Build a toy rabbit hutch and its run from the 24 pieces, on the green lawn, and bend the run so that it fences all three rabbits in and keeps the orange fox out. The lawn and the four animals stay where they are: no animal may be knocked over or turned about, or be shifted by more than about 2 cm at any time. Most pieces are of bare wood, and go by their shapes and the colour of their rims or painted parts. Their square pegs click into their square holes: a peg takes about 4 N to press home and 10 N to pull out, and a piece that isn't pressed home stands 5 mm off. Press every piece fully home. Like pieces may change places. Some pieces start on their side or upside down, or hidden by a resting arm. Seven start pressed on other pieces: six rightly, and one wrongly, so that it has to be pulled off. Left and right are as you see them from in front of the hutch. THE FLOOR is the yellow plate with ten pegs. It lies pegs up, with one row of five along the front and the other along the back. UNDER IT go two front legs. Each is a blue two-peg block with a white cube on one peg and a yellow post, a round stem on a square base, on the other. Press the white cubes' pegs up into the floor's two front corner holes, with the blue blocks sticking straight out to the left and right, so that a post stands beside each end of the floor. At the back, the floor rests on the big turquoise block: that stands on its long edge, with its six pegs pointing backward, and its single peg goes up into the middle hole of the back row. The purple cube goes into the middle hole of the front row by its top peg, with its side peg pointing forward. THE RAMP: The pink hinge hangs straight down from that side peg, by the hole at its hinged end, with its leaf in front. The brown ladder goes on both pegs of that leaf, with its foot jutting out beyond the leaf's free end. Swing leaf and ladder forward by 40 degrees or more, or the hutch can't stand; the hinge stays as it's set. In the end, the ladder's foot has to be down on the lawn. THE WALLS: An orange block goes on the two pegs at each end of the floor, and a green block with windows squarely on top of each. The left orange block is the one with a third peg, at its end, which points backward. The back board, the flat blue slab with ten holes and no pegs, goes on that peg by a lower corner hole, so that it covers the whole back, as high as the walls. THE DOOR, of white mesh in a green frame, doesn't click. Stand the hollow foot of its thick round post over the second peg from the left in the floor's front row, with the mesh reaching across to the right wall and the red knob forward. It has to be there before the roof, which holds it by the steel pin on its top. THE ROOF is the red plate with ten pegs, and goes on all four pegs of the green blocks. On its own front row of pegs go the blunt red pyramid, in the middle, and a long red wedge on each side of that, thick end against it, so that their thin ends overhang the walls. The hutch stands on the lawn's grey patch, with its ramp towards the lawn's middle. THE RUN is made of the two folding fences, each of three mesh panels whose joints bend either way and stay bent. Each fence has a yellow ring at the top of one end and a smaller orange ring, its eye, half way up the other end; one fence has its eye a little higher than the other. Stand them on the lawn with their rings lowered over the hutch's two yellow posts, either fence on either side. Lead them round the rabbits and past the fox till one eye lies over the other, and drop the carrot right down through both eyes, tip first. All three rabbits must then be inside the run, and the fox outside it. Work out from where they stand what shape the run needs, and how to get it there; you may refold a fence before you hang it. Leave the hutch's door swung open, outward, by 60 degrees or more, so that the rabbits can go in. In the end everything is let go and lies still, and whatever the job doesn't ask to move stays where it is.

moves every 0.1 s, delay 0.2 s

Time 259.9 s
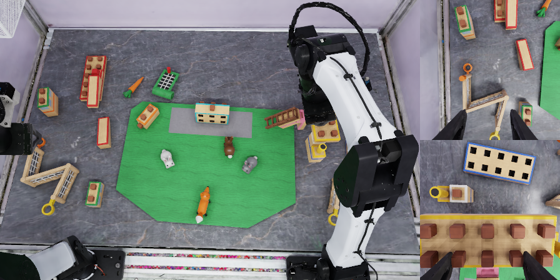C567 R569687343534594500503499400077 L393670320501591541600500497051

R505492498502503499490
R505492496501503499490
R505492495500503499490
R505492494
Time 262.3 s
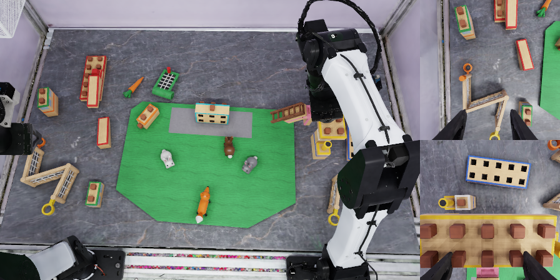C567 R572677345534594505498506400077 L393670320501591541600500497051

R525453496511496500490
R527474497504496499490
R528494499496497498490
R521520500489497498490
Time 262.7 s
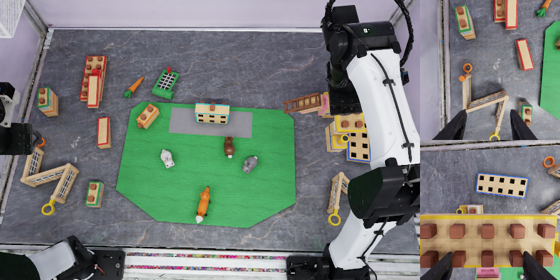C567 R580664344533593514498516401077 L393670320501591541600500497051

R513536501485497498490
R505542505488496499490
R501541506492496500490
R501535506496497500490
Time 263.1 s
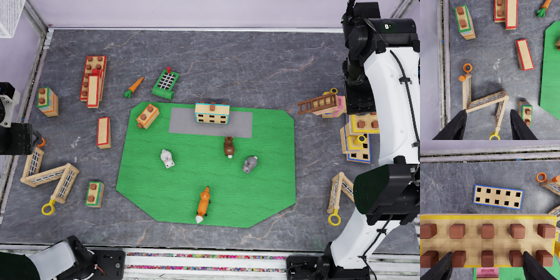C567 R586668343535594506499506400077 L393670320501591541600500497051

R501530508
R500528508
R500528507
R500526506
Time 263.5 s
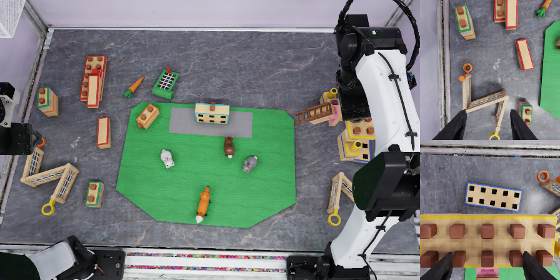C567 R587677343535594502500502400077 L393670320501591541600500497051

R500525506
R500525503501499500490
R500525500500499500490
R500518500
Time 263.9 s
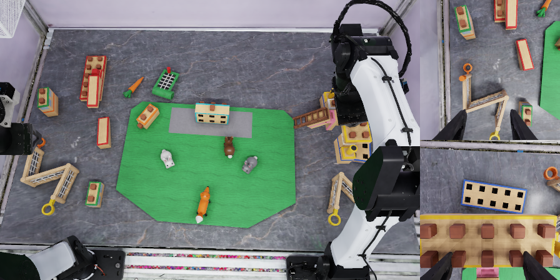C567 R587684343535594501500501400077 L393670320501591541600500497051

R500510501
R500504503
R500504502
R500504500
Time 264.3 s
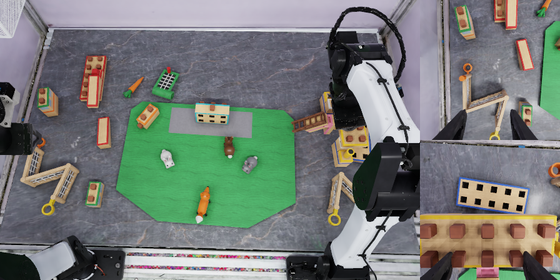C567 R587687343535594501500500400077 L393670320501591541600500497051

R500504500
R500503499
hold
hold
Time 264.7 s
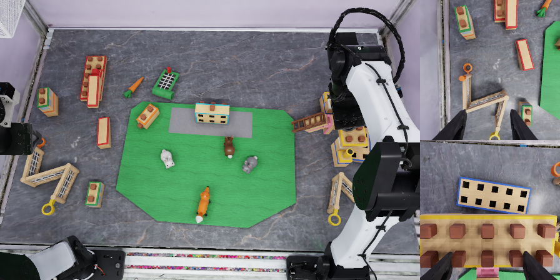C567 R587689343535594500501500400077 L393670320501591541600500497051

R499497500
R499497500
hold
hold
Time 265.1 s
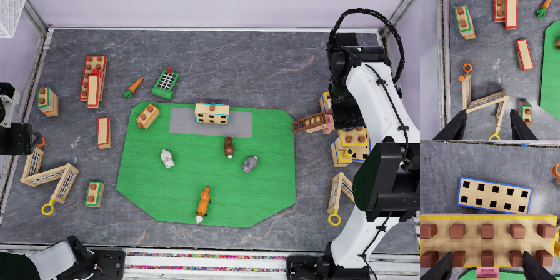C567 R587688343535594502501501400077 L393670320501591541600500497051

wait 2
R500504500
R499508500
R499511500
R499512500
R499511502
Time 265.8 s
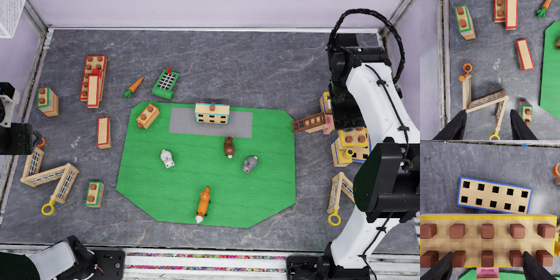C567 R587690343535594501501501400077 L393670320501591541600500497051

R499511503
R499508503
R499505502
R499504502
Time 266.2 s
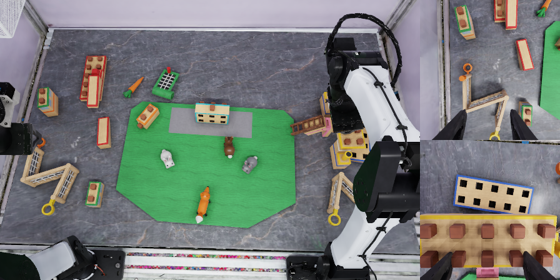C567 R587692342535594501501501400077 L393670320501591541600500497051

R499504501
R499504501
R499504500
R499503500
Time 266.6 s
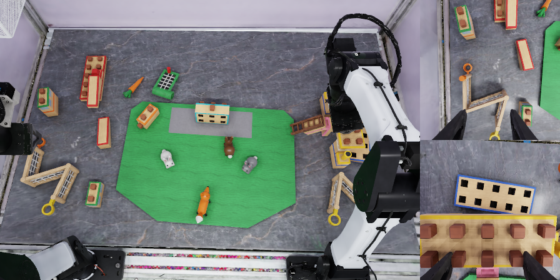C567 R587692343535594502501501400077 L393670320501591541600500497051

R499503500
R499502500
R499502500
hold
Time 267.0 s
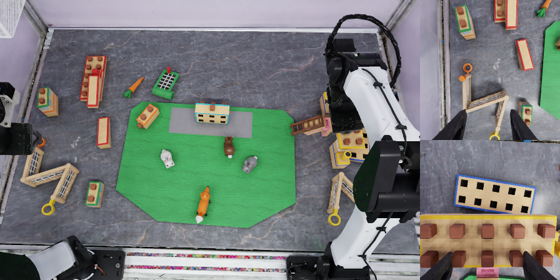C567 R587693343535594502501502400077 L393670320501591541600500497051

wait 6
R500504500499500501490
R500506500498500501490
R498511497496499501490
R497516494493499502490
R495520489490499504490
R494525484487498505490
R492526479485498506490
R490531474482497507490
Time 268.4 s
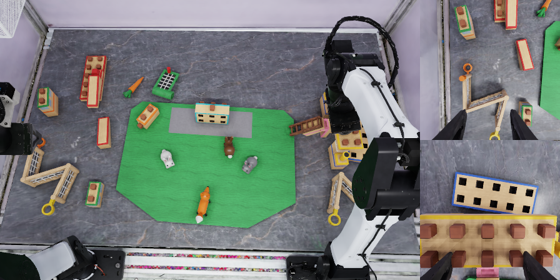C567 R587695343534594500501500400077 L393670320501591541600500497051

R490529474482497507490
R491528474482497506490
R494521481487498504490
R497514489492498502490
R499507495496499501490
R500500501500500500490
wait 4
R500491500
R500482500
R500482499
R500485501
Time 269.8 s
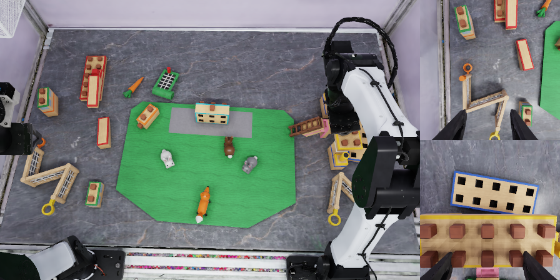C567 R587695343534594499501499400077 L393670320501591541600500497051

R500491500
R500492499
R500492501
R500492501
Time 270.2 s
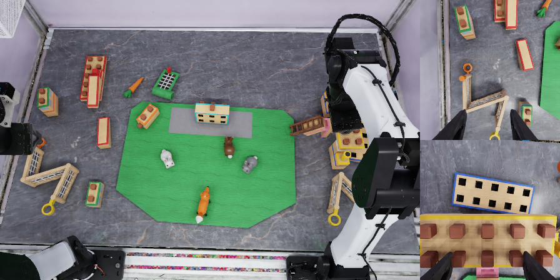C567 R587693343534594499501498400077 L393670320501591541600500497051

R500493502
R500495501
R500497500
hold
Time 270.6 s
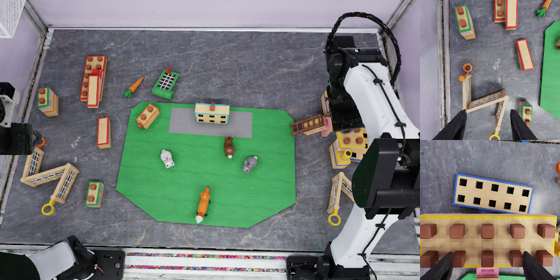C567 R587692343534594499501499400077 L393670320501591541600500497051

hold
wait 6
R494488499499496500490
R488478497496493500490
R477466501496486501490
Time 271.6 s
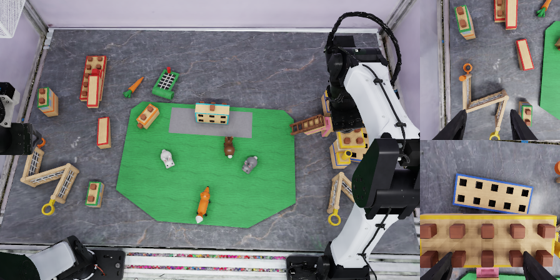C567 R587691343534594499501498400077 L393670320501591541600500497051

R467462504495480501490
R457464511497475501490
R452468517499473501490
R450476516500472501490
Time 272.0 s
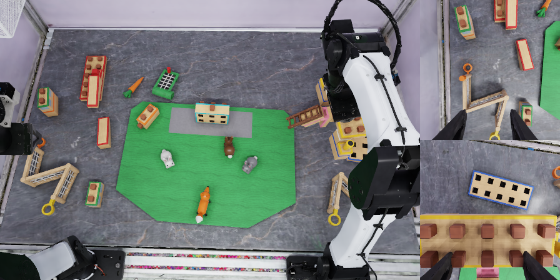C567 R579676347533594508517503401077 L393670320501591541600500497051

R449480513500472501490
R447482508501471500490
R446481509503471500490
R443483508504471500490
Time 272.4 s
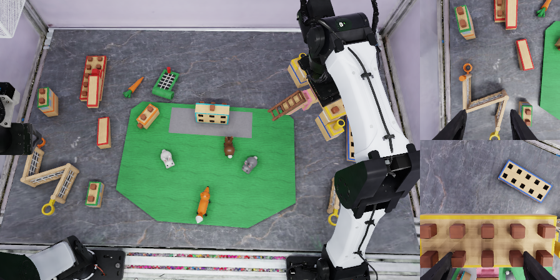C567 R563663352528593523544509411077 L393670320501591541600500497051

R441483508505470501490
R438487508506470500490
R436490507507470500490
R433494505507469500490
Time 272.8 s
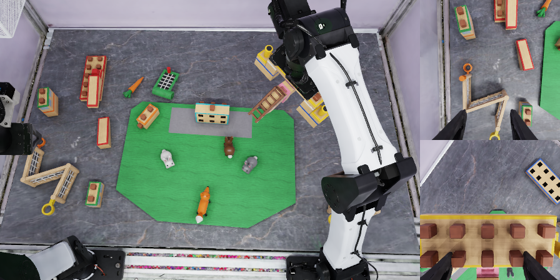C567 R545654353519591537568515429077 L393670320501591541600500497051

R431496505507469500490
R429501503507469500490
R428505502506470500490
R430519500502472498490
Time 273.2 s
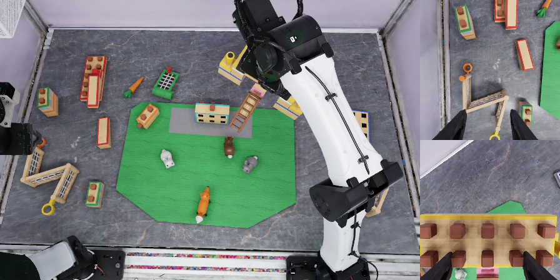C567 R529651350509590543586515451077 L393670320501591541600500497051

R433531499498474496490
R443546500495479494490
R452554499493482493490
R464554502493487493490
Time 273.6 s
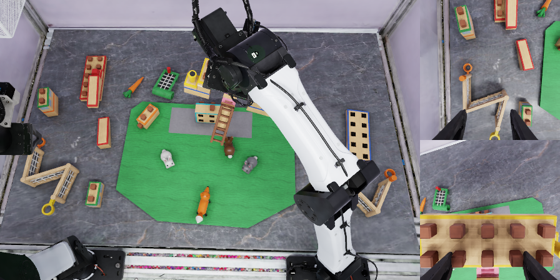C567 R509657346501591542597509479077 L393670320501591541600500497051

R472555505494491494490
R476549510498494498490
R478544512501496502490
R481538511502497503490
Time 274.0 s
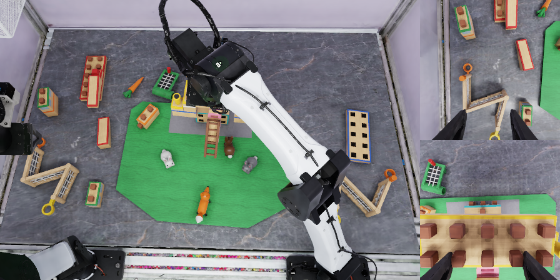C567 R502670345505594535599500488077 L393670320501591541600500497051

R483531508503497504490
R486523506503498504490
R489520505503498504490
R489509505503498505490
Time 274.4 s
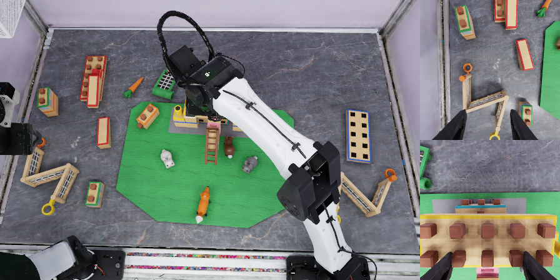C567 R501684345507595532599496490077 L393670320501591541600500497051

R489501505504498505490
R489495505504498506490
R490495504504498505490
R491495503503498505490
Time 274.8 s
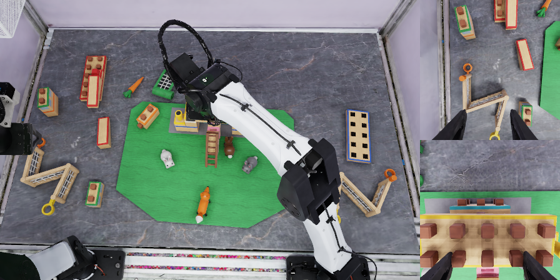C567 R501687346507595532599496490077 L393670320501591541600500497051

R492496502503499504490
R493496502502499504490
R495498501502499503490
R496499500
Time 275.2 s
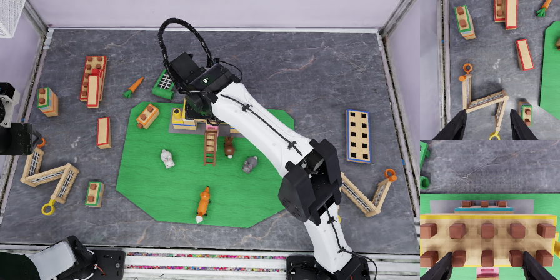C567 R500686346504594534600499491077 L393670320501591541600500497051

R498500500
hold
hold
hold
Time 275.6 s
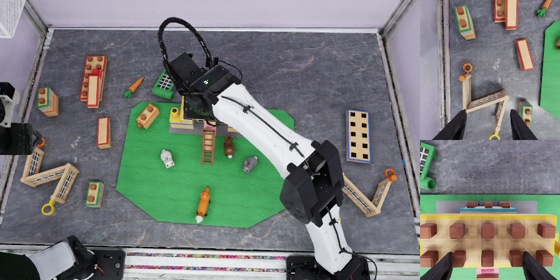C567 R499686346502594535600501492077 L393670320501591541600500497051

hold
R500505501
R500509502
R501514501
R502516501
R502511501
R501504502
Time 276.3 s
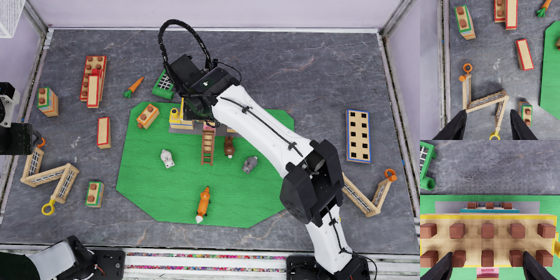C567 R499689346502594535600500492077 L393670320501591541600500497051

R500500502
hold
R502501500
R503501500
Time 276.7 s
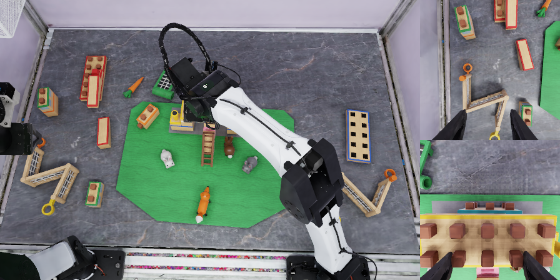C567 R498690347502594535600501492077 L393670320501591541600500497051

R503501500
R502499500
hold
hold
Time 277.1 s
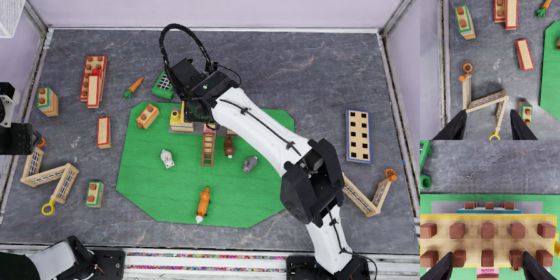C567 R499691346502594535600501492077 L393670320501591541600500497051

R501500502
R502501503
R501501502
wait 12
R500500502
R501500503
R501500503
R500500502
hold
hold
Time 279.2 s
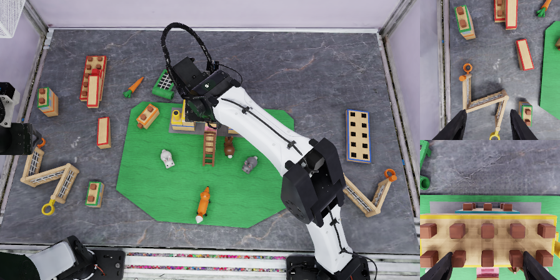C567 R500691347502594535600500492077 L393670320501591541600500497051

hold
hold
hold
hold
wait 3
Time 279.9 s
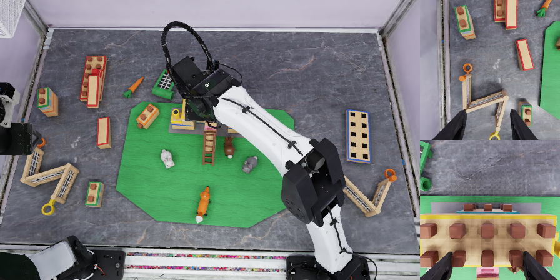C567 R499690347502594535600501492077 L393670320501591541600500497051

R500502500
R500502500
R500498499
R500494499
R501492498
R501493497
R502497495
R503501494498501498490
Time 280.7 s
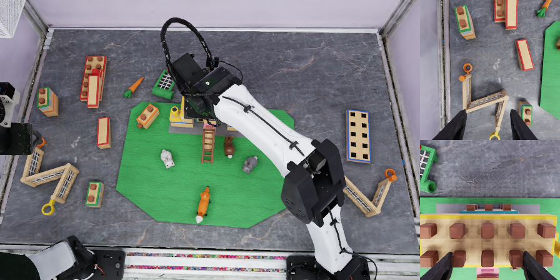C567 R499687348501593536600502492077 L393670320501591541600500497051

R504503495498501498490
R503503495498501498490
R503503496
R502502496
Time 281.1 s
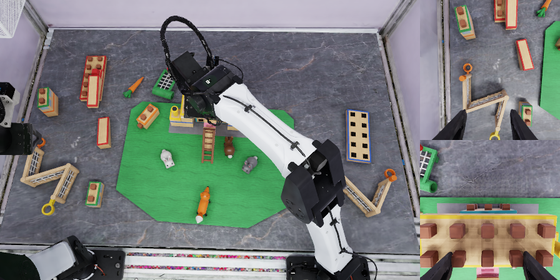C567 R499686348501593536600502492077 L393670320501591541600500497051

R502502496
R502502497
R501502498
R501502498
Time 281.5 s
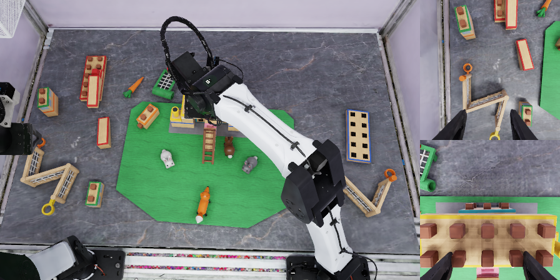C567 R499686347502594535600501492077 L393670320501591541600500497051

hold
hold
hold
hold
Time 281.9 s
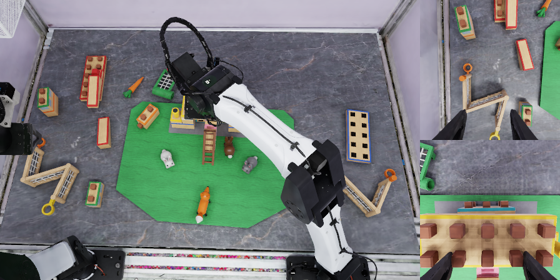C567 R499686347502594535600501492077 L393670320501591541600500497051

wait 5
R500505502500499499490
R499508503500497500490
R499512503500497500490
R499514503
R499509503
R498504504
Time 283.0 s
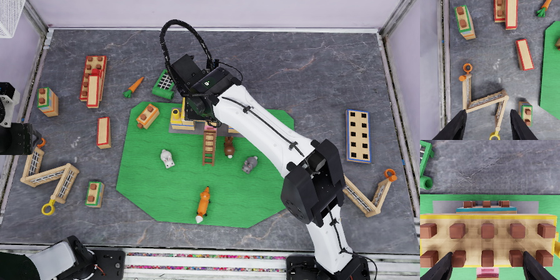C567 R500689346503594534600500492077 L393670320501591541600500497051

R497501504
R498501503
R499501502
R499501502
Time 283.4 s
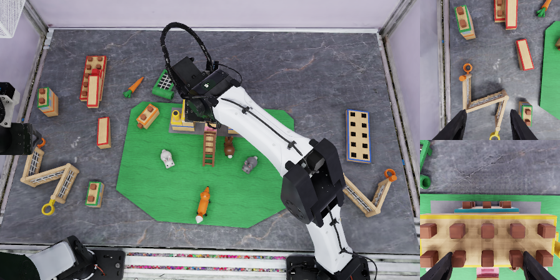C567 R499690347502594535600500493077 L393670320501591541600500497051

hold
R499502499
R499502499
R499501499
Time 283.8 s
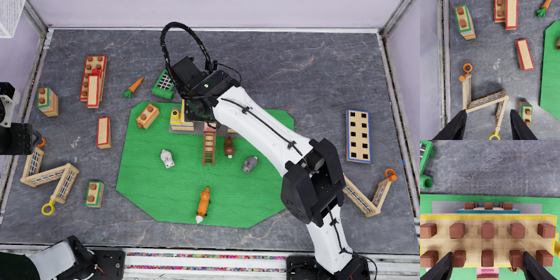C567 R499690347502594535600500494077 L393670320501591541600500497051

hold
hold
hold
hold
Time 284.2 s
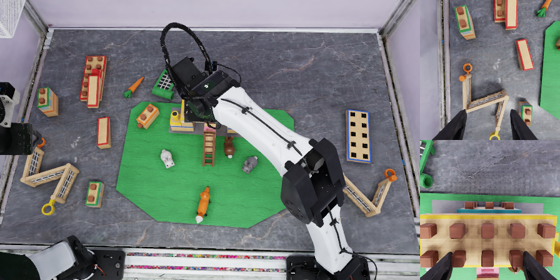C567 R499690347501594535600501495077 L393670320501591541600500497051

R501499502
R503498504500501499490
R502498504
R502498504
R503498503
R503498502
R503498502
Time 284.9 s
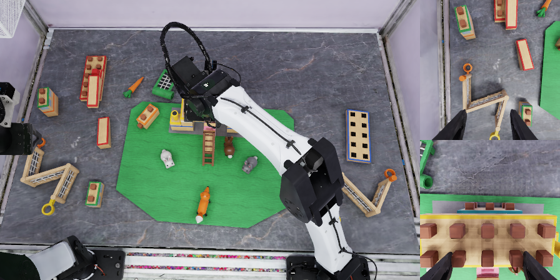C567 R498691347501594534600501495077 L393670320501591541600500497051

R503498502
R502498502
R502498501
hold
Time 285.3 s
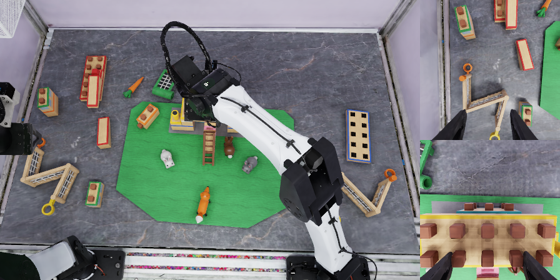C567 R499691348502594534600500494077 L393670320501591541600500497051

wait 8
R500502500
R500505501499500500490
R500510499497500500490
R501515497496500499490
R503524492492499498490
R505533486489499496490
R507541481485499495490
R509546476483499494490
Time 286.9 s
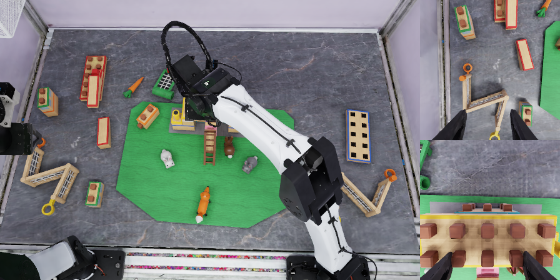C567 R499691348502594534600500494077 L393670320501591541600500497051

R509543476483499494490
R508541477484499495490
R508540477484499494490
R508540477485499494490
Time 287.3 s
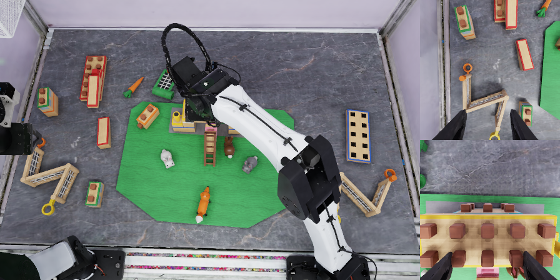C567 R499693348503595532600499494077 L393670320501591541600500497051

R506533481488499495490
R505527485490499496490
R504520490493500497490
R502514494496500499490
R500508497499500500490
R498502501501500501490
R499503500
R499503500
R499503500
R499503500
R499503500
R499503500
R499503500
R499503500
R499503501
R499502501
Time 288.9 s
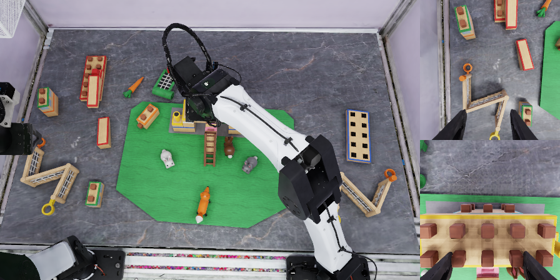C567 R499693348502595532600500494077 L393670320501591541600500497051

R499502501
R499502501
R499502501
R500492500
R500482500
R500482500
R500483500
R500483499
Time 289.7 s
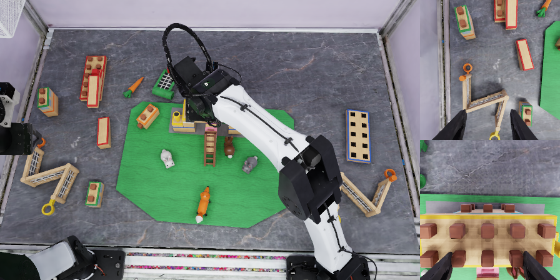C567 R499693348503595532600499494077 L393670320501591541600500497051

R500484499
R501484499
R501484500
R500484500
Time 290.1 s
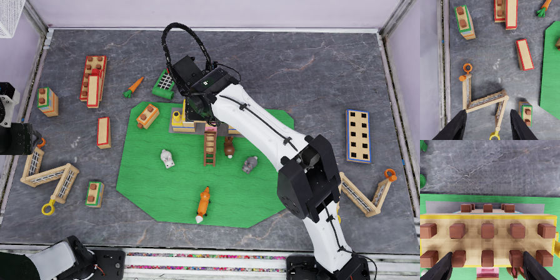C567 R499693348503595531600499494077 L393670320501591541600500497051

R499486502
R498490502
R499494501
R499495501
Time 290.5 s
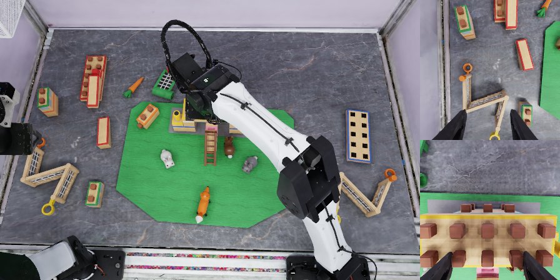C567 R500690347503595531600499494077 L393670320501591541600500497051

R499495501
R499495501
R499495502
R499495501
R499495501
R499495501
R499495501
R499495501
R499495501
R497498502502501501490
R495502502503501502490
R496506501503502501490
R498511500503503500490
